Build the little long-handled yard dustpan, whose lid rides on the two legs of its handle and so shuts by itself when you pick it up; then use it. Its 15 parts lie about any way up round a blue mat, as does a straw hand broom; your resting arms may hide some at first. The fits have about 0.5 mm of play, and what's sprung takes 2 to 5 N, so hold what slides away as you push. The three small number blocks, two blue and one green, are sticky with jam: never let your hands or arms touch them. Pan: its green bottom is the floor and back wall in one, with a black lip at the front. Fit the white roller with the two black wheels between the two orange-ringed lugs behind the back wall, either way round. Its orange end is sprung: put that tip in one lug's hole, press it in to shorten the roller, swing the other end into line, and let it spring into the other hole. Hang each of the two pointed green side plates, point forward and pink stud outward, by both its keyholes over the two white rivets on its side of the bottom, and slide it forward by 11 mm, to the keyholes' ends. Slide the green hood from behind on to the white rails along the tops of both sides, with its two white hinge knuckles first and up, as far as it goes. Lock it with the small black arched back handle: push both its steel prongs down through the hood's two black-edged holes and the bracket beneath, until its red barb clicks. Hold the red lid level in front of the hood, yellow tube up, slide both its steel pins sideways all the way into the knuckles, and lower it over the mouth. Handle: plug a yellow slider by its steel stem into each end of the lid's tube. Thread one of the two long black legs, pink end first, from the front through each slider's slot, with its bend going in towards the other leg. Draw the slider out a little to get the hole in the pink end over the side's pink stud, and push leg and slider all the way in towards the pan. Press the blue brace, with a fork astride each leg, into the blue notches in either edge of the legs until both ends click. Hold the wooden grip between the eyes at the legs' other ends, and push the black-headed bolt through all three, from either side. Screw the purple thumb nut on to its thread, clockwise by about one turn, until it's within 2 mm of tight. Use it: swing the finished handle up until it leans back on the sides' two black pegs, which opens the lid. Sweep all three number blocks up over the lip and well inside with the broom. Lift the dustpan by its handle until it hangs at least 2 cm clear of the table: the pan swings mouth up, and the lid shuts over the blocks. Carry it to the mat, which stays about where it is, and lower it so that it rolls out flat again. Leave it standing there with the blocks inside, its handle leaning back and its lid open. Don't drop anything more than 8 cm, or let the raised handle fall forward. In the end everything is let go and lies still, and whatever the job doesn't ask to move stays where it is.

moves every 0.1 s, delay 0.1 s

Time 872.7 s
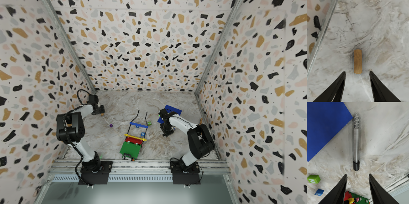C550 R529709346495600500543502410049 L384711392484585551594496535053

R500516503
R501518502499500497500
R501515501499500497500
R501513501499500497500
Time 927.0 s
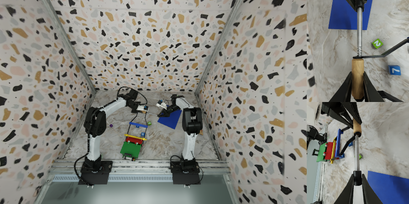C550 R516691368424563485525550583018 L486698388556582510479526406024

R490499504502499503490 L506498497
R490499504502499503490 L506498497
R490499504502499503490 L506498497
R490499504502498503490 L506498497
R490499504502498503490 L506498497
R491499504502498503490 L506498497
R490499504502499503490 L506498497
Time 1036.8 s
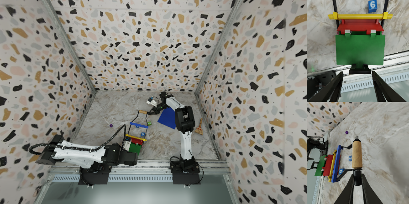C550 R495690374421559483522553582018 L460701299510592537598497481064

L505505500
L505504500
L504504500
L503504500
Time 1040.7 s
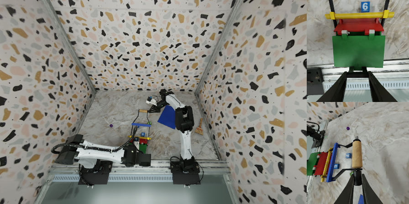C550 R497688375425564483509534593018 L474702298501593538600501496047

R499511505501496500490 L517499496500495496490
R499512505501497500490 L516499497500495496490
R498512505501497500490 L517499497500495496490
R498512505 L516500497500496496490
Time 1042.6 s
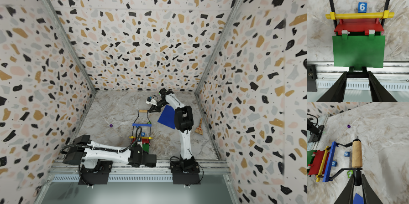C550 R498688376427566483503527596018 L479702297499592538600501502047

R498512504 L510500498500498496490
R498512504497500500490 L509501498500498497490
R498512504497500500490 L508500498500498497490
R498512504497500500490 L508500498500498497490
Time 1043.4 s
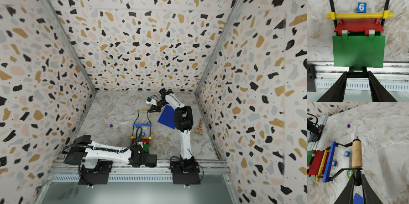C550 R498689376427566483503528596018 L480702297499592538600500503047

R499505502 L507500498500499497490
L507500498500499497490
L506500498500499497490
L506500498
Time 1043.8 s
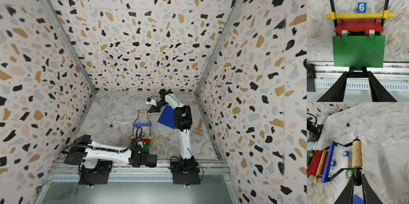C550 R497691377427566482503529596018 L480702297499592538600500503047

L506500498
L506500498
L503500499500500499490
L500500500500500500490
hold
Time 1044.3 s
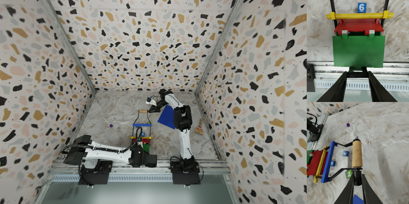C550 R497691377427566482502529596018 L480702297499592539600500504047

L500500500500500500530
L500500500500500500530
L499500500500500500526
L494497501
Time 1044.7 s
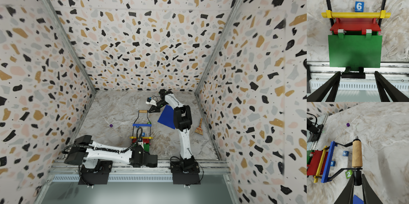C550 R497691377427566482502529596018 L483703297502592538600496505075

L490496501500501504500
L488496501500501505500
L488496501500501505500
L488496501500502505500
L488496501501502505500
L488496501501502505500
L488496502501502505500
L488496502501502505500
L488496502501502505500
L488496502501502505500
L488496502501502505500
L489496502501501505500
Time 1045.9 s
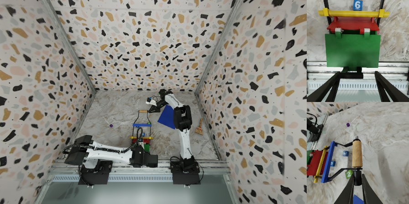C550 R497691377427566482502529596018 L483704297502593538600495505076

L490496502501501504500
L493496501
L495496501
L496496502
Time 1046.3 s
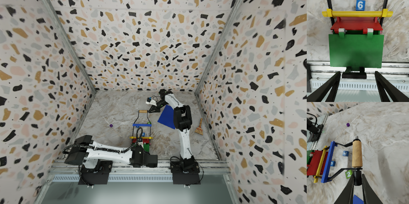C550 R497691377427566482502529596018 L482704297500593538600498505076

L497496501
L497496501
L497496501
L497496502
L497496501
L497496501
L498496501
L498496501
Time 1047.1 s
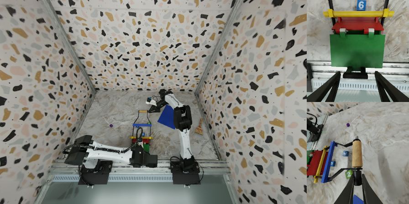C550 R497691377427566482502529596018 L481704297499593538600499505076

L498496501
L499496501
L498496501
L499496501
L499496501
L499496501
L500496501
L499492501
L499488500501502499500
L500481498
L501475495
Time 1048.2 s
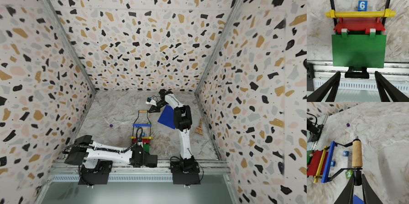C550 R497691377427566482502529596018 L480703297498593538600500505076

L501472494
L498473493
L496474494
L495474494
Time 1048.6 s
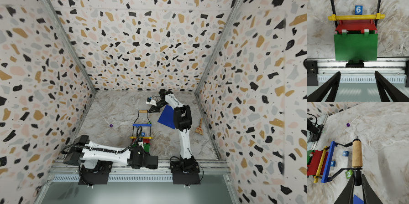C550 R497691377427566482502529596018 L482696294501593538600499502076

L493482508500496501477
L492490522499493501477
L488497535498490501488
L487499543497489500500
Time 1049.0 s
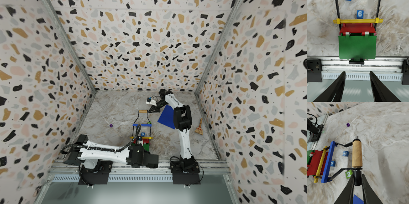C550 R497691377427566482502529596018 L481692297498593538600500506054

L487501542496490500500
L486503539495492499500
L484505538495492499500
L483506537495493499500
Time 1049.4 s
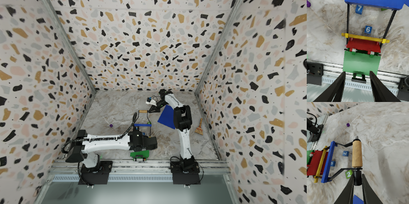C550 R497691377427566482502529596018 L477692311493593535598500520054

L488504524496496499500
L487504523496496498500
L484505526496495498500
L479506533496493497500
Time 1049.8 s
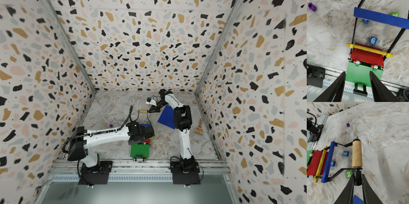C550 R497691377427566482502529596018 L472693321489594531596502528054

L484504525497494498500
L483504522497495497500
L481504523497495497500
L475505529497493497500
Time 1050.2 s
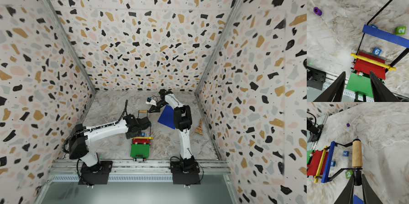C550 R497691377427566482502529596018 L466694330487595527593502536054

L481504523498495497500
L481504520498496497500
L478506520497495496500
L471506525497493496500
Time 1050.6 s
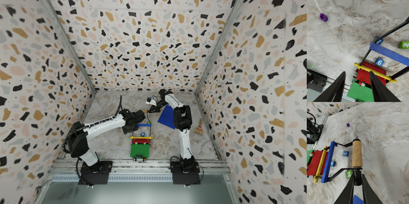C550 R497691377427566482502529596018 L459695338486596524590502544054

L478505519498494496500
L479505517498495496500
L476507517498495495500
L468508521497493495500
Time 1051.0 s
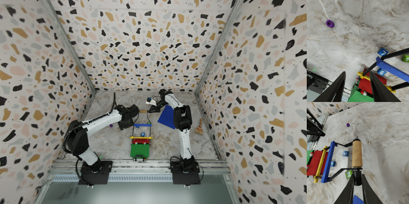C550 R497691377427566482502529596018 L451697344485597521586502551054

L475506516498495496500
L478507514498496496500
L476510513498495495500
L467513516497492495500
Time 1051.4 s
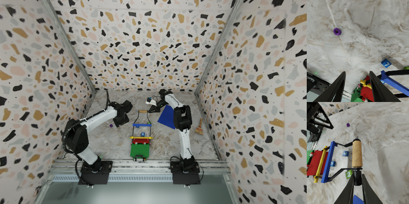C550 R497691377427566482502529596018 L441698350487598517581501559054

L474511513497494496500
L476513511497495495500
L475517509496495494500
L469521510495493493500
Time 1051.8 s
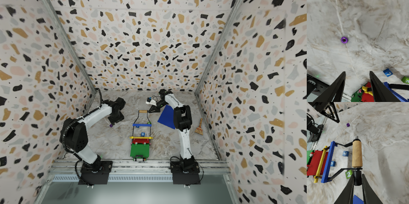C550 R497691377427566482502529596018 L432700354488598514575500566054

L474518508496494495500
L480517506496496495500
L484515504497497494500
L484516503497496494500
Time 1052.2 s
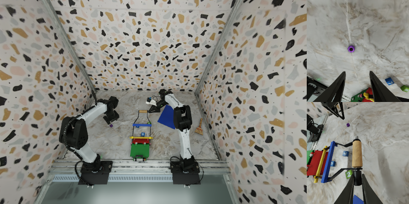C550 R497691377427566482502529596018 L423703357490599509569500572054

L483515503497496495500
L490513502498497496500
L493512501498498496500
L494511501498498496500
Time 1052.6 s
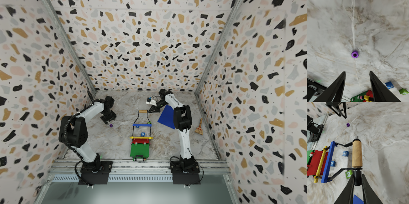C550 R497691377427566482502529596018 L418706358493600507566499575054

L492511500498498496500
L492512500498498497500
L493511500499498497500
L493511500498498497500
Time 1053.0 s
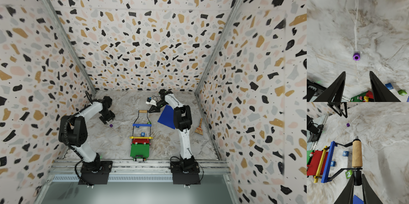C550 R497691377427566482502529596018 L415707358495600506564498577054

L495510499498499497500
L498509499499499497500
L500507500
L501507500
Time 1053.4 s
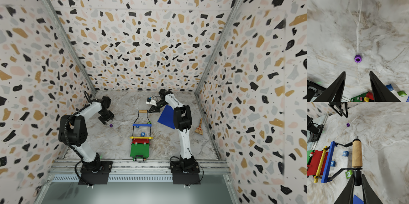C550 R497691377427566482502529596018 L414708358496600505563499578054

L500506500
L500506499
L500506499
L500506499
L500506499
L500506499
L500506499
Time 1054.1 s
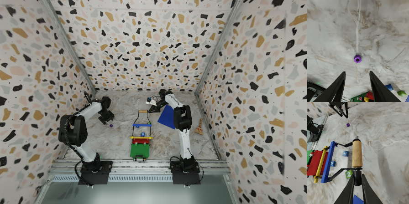C550 R497691377427566482502529596018 L414709358497600505562498578054

L500504500
L500503500
hold
hold
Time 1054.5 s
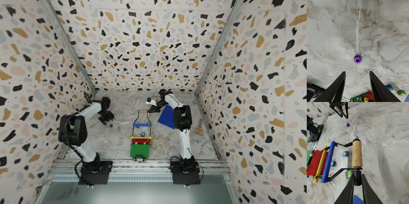C550 R497691377427566482502529596018 L414709358498600505562497578054

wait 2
L500507499499499500500
L501512499499497500500
L501517499499495500500
L501518500500494500500
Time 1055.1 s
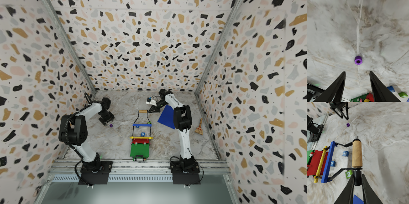C550 R497691377427566482502529596018 L414712357498600504562498578054

L501517502501495500500
L501515504501496500500
L502512505501497500500
L502508504501497500500
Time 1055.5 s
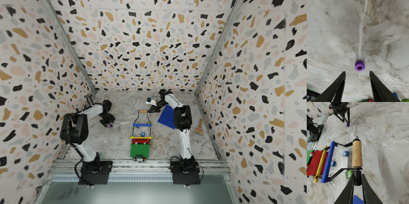C550 R497691377427566482502529596018 L414718356498600503560499580054

L501507503501497500500
L501507502
L501508501
L501509501
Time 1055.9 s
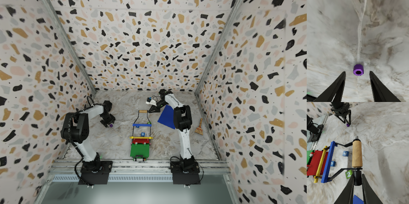C550 R497691377427566482502529596018 L414720357498600503560499580054

L501508501
L501505501
L501503501
hold
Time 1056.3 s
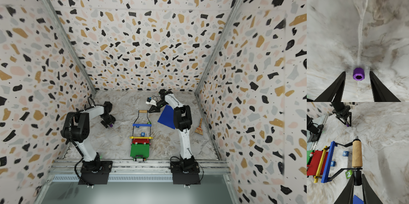C550 R497691377427566482502529596018 L414722357498600503559499580054

hold
hold
hold
hold
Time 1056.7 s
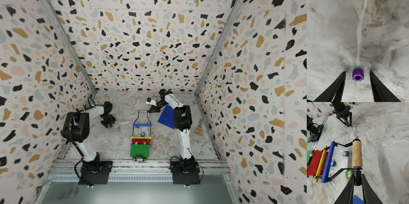C550 R497691377427566482502529596018 L414722358498600504559498581054

hold
hold
hold
L501499500500501500460
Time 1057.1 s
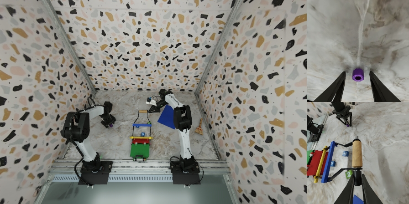C550 R497691377427566482502529596018 L414723357498600504558498582054

L500500500500501500460
L500500500500500500466
L500500500500500500478
L500500500500501500479
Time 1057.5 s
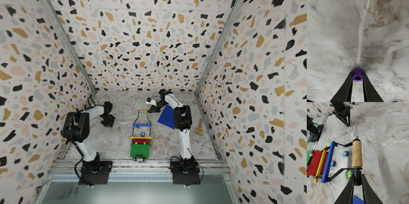C550 R497691377427566482502529596018 L414723357498600504557498582022

L500499500500501500479
R499491497 L500492500
R499483494502500500490 L500485499
R499472489504500500490 L500477500
R498463484505500500490 L500470502
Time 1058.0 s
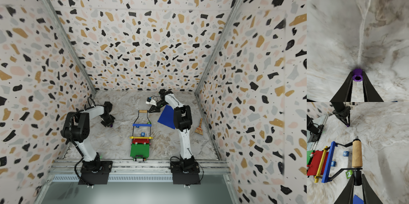C550 R497690377427566482503529596018 L414722356498600502557500582022

R497457479506500500490 L506467508507503496490
R497456477507500499490 L512468509511505493490
R498470483505500499490 L511474507510505493490
R499473482505500498490 L514477506510507492490
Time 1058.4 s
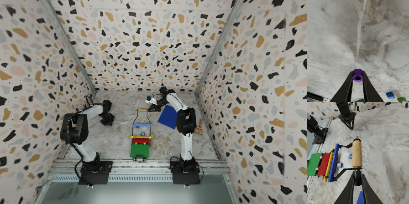C550 R497679371426566485502524597018 L415717357500600504557497582022

R499475480504500498490 L517480505511509490490
R499479482504501498490 L516482505511509491490
R498474477506500499490 L518477507514510490490
R499472473506500499490 L520473510516512489490
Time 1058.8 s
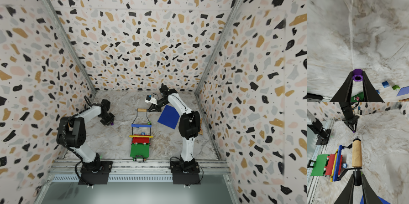C550 R497669364426566488502520598018 L420713358509599511560485578022

R499476475505500498490 L520475509516511489490
R499477473506500498490 L521473510517512489490
R499479471506501498490 L522472509518513489490
R500482474506501498490 L520473509517513490490
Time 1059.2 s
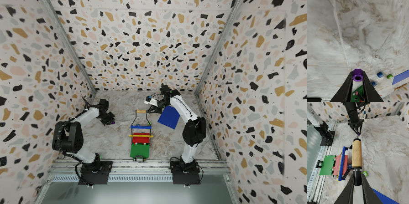C550 R496661355426566491502516599018 L425708359520596521563471572022

R499483471506501497490 L521470509519514490490
R499485470506501497490 L522469508520514489490
R500488473506501498490 L521470507519513490490
R500489471506502498490 L522468507520514490490
